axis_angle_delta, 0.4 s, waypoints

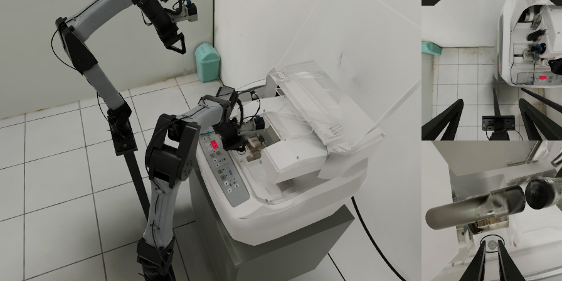R 372 -8 877, 48 -9 -87, -22 -97 -2, 21. L 268 320 1103, 47 -1 -88, -1 -100 0, 92. Camera 39 -591 1704, 23 60 -77, 93 -35 0

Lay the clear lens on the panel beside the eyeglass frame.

right position: 0.0 0.0 -0.3; gripper: 2.1
left position: 0.0 0.0 0.0
